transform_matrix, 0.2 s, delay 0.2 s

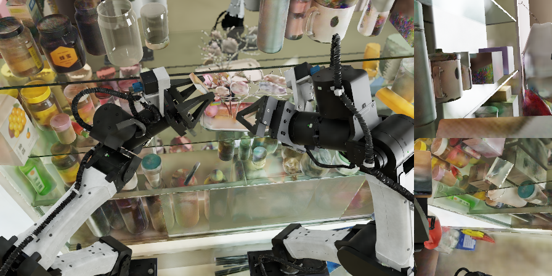R 113 -118 560, 60 62 -51, 17 -72 -67, 94. L 193 -19 581, 29 -88 38, -94 -35 -7, 43. Camera -311 6 1058, 62 -4 -78, -7 -100 -1
right matrix: 0.781 0.172 0.601 0.113 -0.315 -0.722 0.616 -0.118 0.540 -0.670 -0.510 0.560; gripper: 0.094
left matrix: -0.193 -0.936 0.295 0.193 0.335 -0.345 -0.877 -0.019 0.922 -0.070 0.380 0.581; gripper: 0.043

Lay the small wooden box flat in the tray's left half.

right matrix: 0.778 0.221 0.588 0.116 -0.355 -0.617 0.702 -0.094 0.518 -0.755 -0.402 0.601
left matrix: -0.237 -0.937 0.258 0.165 0.480 -0.344 -0.807 -0.008 0.844 -0.067 0.531 0.584; gripper: 0.033
